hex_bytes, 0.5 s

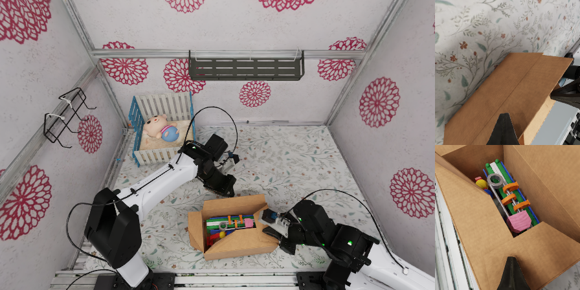R 152 676 193, -66 70 27, 37 -1 93, 0. L 41 640 307, 54 83 -12, 68 -52 -51, 0. Camera 803, -1 77 64, 100 1 0

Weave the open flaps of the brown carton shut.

7FF7FE7FF800800800FFF6508A49098088057F7FFF
